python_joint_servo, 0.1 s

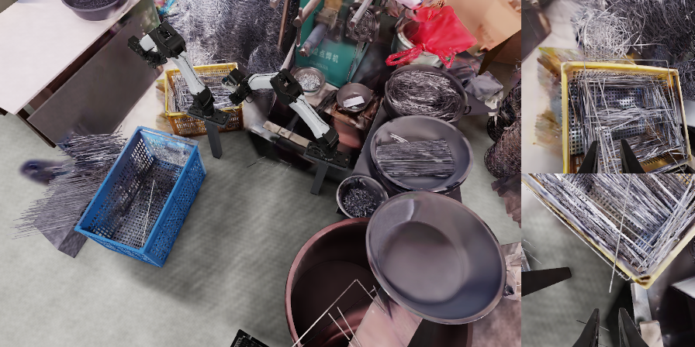R joints 73 149 112 -27 -1 0, 173 252 346, 11 43 -90, 96 -30 -3, 20. L joints 74 116 75 -36 35 36, 203 674 441, 60 1 -80, 46 -83 33, 22. Camera -847 -319 1762, 42 17 -89, 38 -92 0
right.servo_j([1.267, 2.604, 1.961, -0.466, -0.024, 0.000])
right.gripper.move(0.020)
left.servo_j([1.300, 2.030, 1.302, -0.627, 0.616, 0.623])
left.gripper.move(0.022)

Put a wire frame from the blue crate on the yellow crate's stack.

right.servo_j([1.256, 2.546, 1.949, -0.456, -0.003, -0.002])
left.servo_j([1.299, 2.011, 1.298, -0.658, 0.564, 0.599])
